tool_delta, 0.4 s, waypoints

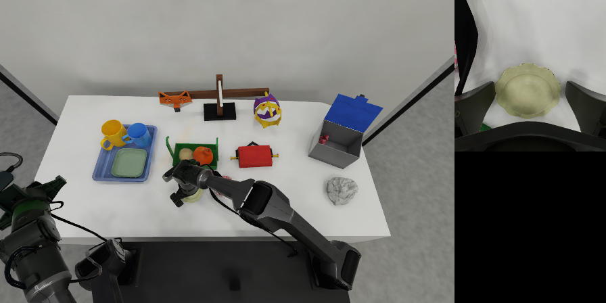R -122 846 251, -2 100 1, -74 0 -67, 98. L -464 527 165, -63 52 57, -68 -1 -74, 16. Camera 859, 2 89 46, 100 -2 0

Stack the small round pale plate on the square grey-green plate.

R491499503501499500501 L500500500500500500501
